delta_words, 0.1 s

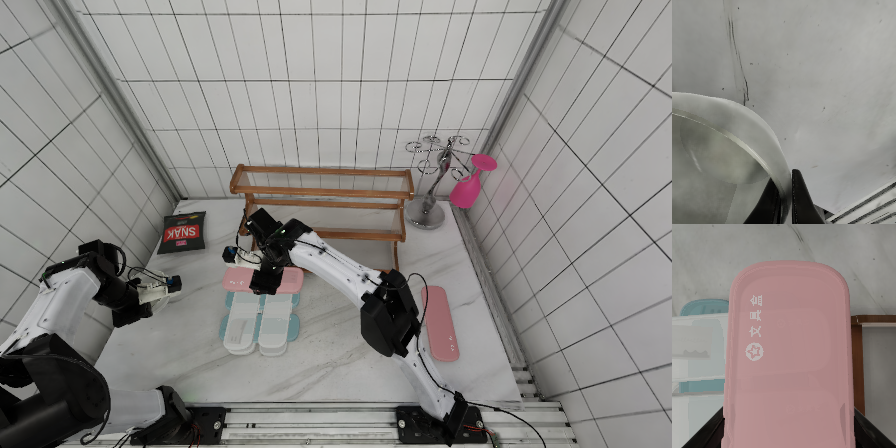R -202 657 366, -49 87 4, 6 -1 100, 72. L -489 686 284, -4 99 9, 49 10 -87, 9. Camera 791, 0 76 65, 100 0 0

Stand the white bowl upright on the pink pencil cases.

R left 6 down 15 near 3 tipnear 1 ccw 3 close 41 L left 6 up 4 away 8 tipaway 2 ccw 1 tipleft 2 close 9
